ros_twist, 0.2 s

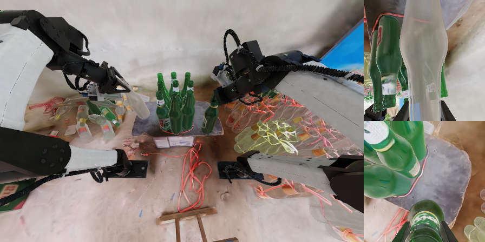R 255 -146 454, 42 30 -85, 46 -88 -8, 33. L 266 238 513, 39 -47 -79, 88 45 16, 33. Camera -84 4 784, 56 1 -83, 1 -100 0

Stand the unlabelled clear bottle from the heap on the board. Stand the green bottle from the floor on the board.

right_twist: {linear: {x: 0.000, y: 0.000, z: 0.000}, angular: {x: 0.00, y: 0.00, z: 0.00}}
right_gripper: {position: 0.000}
left_twist: {linear: {x: -0.001, y: -0.004, z: -0.044}, angular: {x: 0.00, y: 0.00, z: 0.00}}
left_gripper: {position: 0.000}
